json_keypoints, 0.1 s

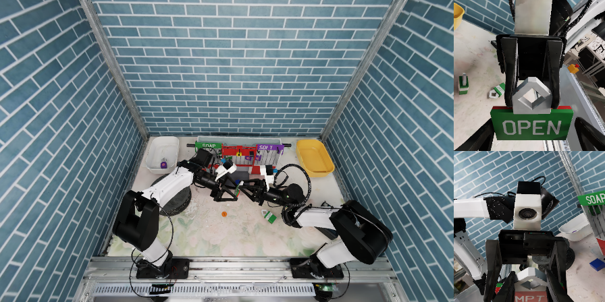R 246 -8 244, 25 95 18, 86 -14 -49, 32. L 228 20 220, -31 -91 -27, -83 12 54, 86. Camera -126 60 893, 64 -1 -77, 0 -100 1
{"right": {"points": [215.7, -121.8, 222.4, 223.6, -4.0, 256.2, 268.1, -11.1, 230.9]}, "left": {"points": [264.9, 129.4, 251.7, 183.6, 26.4, 248.4, 272.0, 13.5, 190.6]}}

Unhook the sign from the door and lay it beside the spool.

{"right": {"points": [215.8, -121.7, 222.6, 237.3, -6.1, 248.7, 254.5, -8.9, 238.9]}, "left": {"points": [266.7, 128.5, 255.1, 186.4, 24.9, 248.1, 276.9, 13.0, 193.5]}}
